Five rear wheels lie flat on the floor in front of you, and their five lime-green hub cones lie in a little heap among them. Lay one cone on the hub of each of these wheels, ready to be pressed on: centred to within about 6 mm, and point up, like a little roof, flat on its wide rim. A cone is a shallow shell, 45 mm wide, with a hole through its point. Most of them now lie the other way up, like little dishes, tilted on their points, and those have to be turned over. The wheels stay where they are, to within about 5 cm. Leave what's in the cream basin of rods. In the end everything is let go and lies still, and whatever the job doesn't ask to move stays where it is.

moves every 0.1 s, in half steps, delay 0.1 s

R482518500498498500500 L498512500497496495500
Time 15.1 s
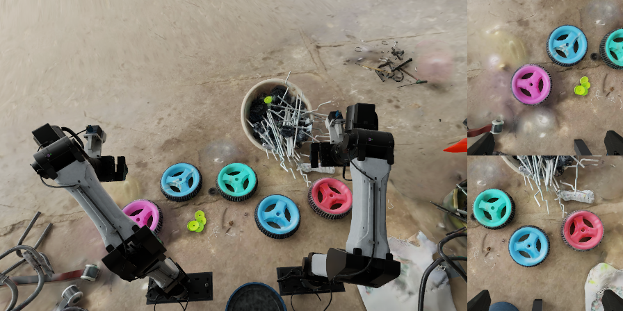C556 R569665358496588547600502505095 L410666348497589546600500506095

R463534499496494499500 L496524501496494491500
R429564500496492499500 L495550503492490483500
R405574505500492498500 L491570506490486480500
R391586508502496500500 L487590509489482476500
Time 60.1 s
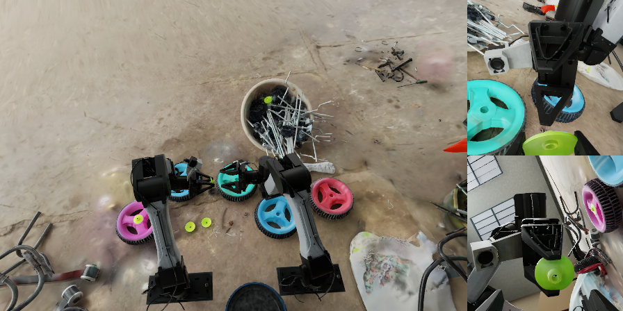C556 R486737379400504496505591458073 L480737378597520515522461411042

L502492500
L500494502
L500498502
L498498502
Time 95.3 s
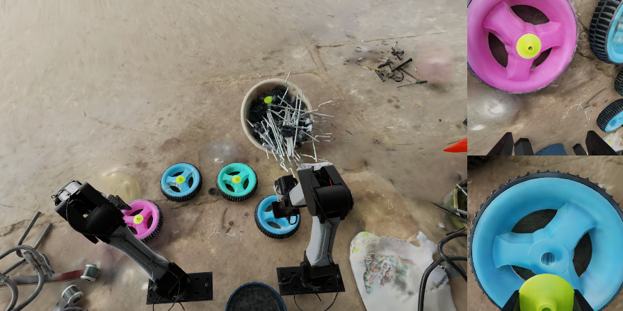C556 R548767357492597522598504519043 L394747345538591515562463569063

R504506497 L496510503
L495504503
L495500505
L496500503
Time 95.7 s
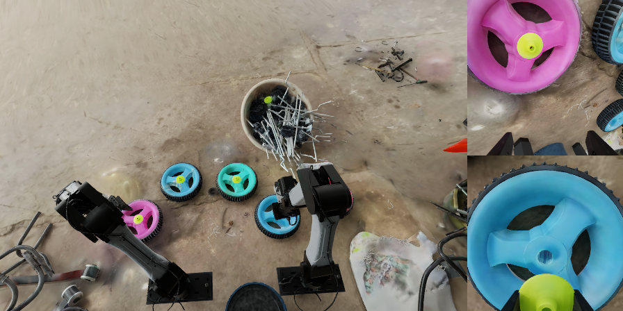C556 R548768356493597521598503520043 L394748345538591515561463570063

L496500503
hold
hold
hold
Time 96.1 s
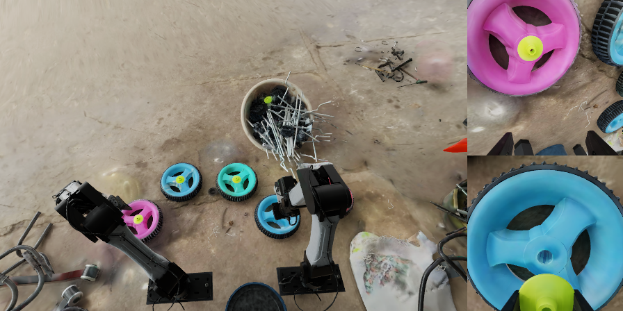C556 R548768356493597522598503520043 L393748345537591515562463570063

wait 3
R495508515502500502500
R492518530507500503500
R490530533507500503500
R491536528
R493534518
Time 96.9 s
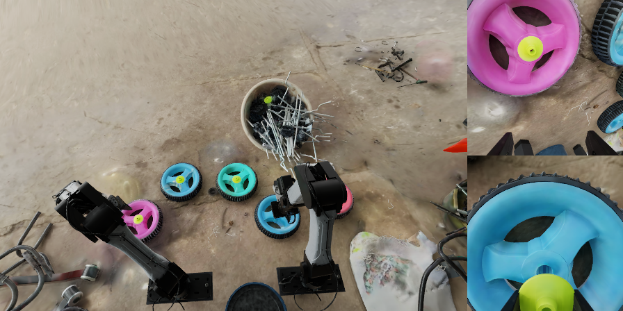C556 R548773360493597522598503520043 L393748345537591515562463570063

R495532513
R496524503500500502500
R499520494496500501500
R499510494
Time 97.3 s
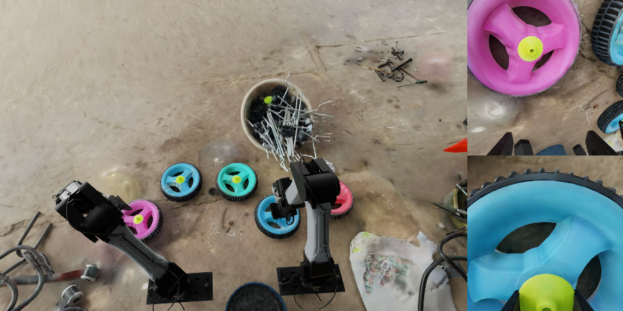C556 R548778360493597522598503520043 L393748345537591515562463570063

R499504496
R499502496
hold
R499502496
R499502496
R497502496
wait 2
R498500498500500500520
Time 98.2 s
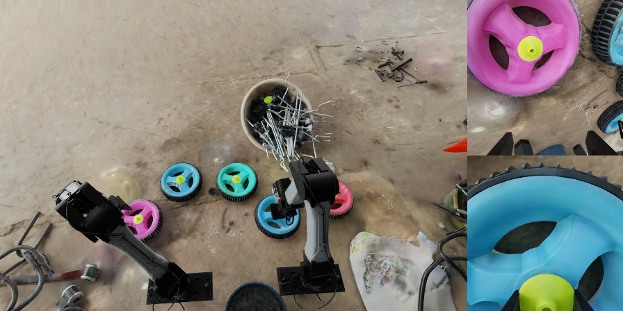C556 R548778360493597521598503520043 L393748345537591515562463570063

R498500498500500500520
R498500498500500500512
hold
R499482496
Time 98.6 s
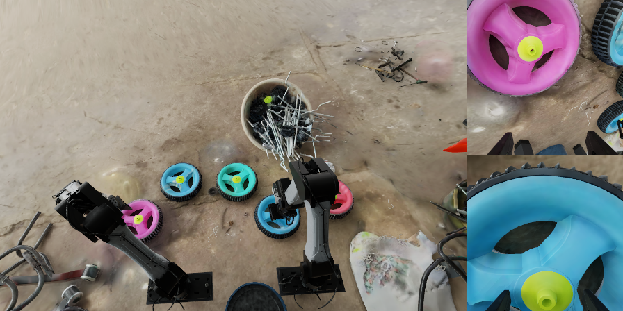C556 R548778360493597521598503520061 L393748345537591515562463570063

R499466496
R502436487
R504408481
R506402468
R509412455
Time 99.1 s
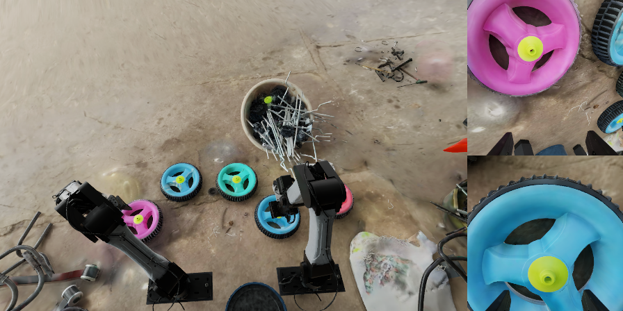C556 R547767360492597525598503520061 L393748345537591515562463570063

R512436440491502498500
R514452436489502498500
R511468445489500498500
R509476455492500500500
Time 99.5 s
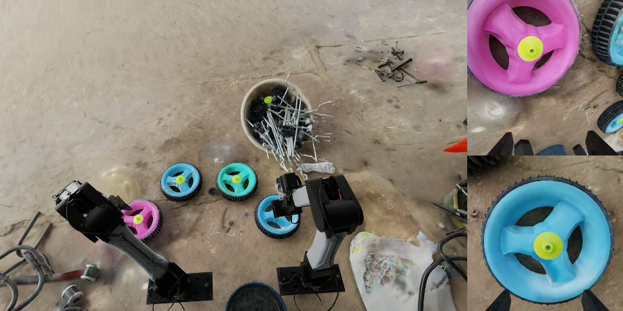C556 R549757354493597524598503520061 L393748345537591515562463570063

R508486468494500499500
R505492476
R503494485
R504494489
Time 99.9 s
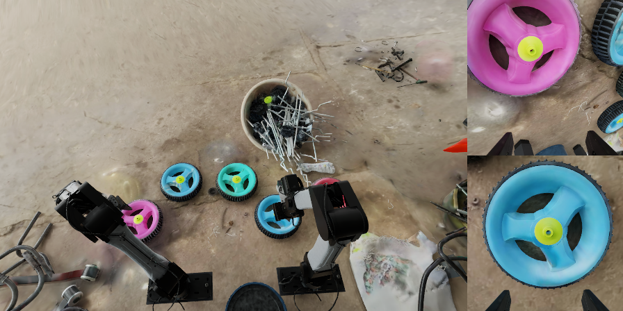C556 R549756351493597522598503520061 L393748345537591515562463570063

R502494491
R502494491
R503494493
R502496498
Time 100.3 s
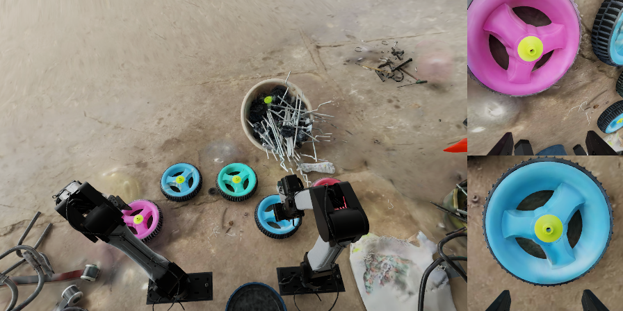C556 R549756350493597521598503520061 L393748345537591515562463570063

hold
hold
hold
hold
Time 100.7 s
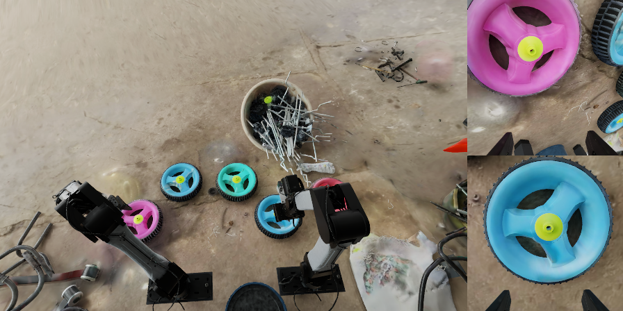C556 R549756350493597521598503520061 L393748345537591515562463570063

hold
hold
hold
hold
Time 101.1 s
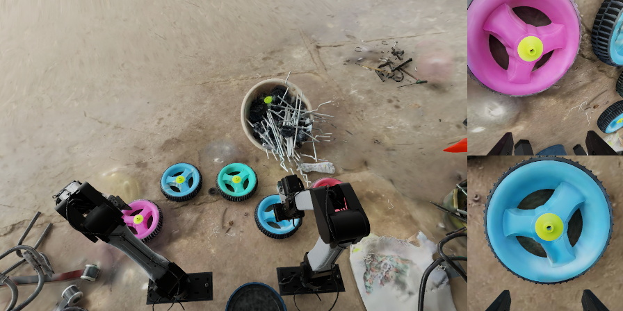C556 R549756350493597521598503520061 L393748345537591515562463570063

hold
hold
hold
hold
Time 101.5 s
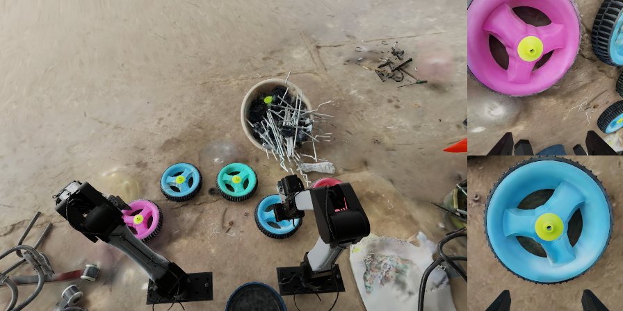C556 R549756350493597521598503520061 L393748345537591515562463570063

hold
hold
hold
hold
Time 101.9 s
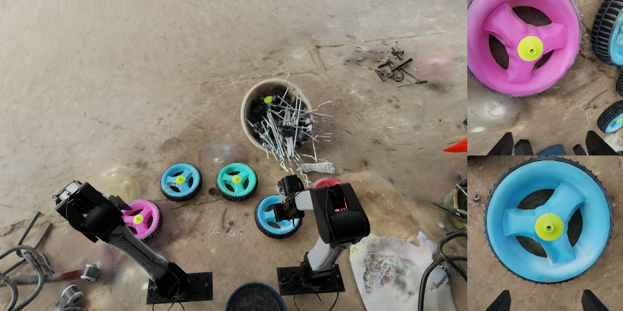C556 R549756350493597521598503520061 L393748345537591515562463570063

done
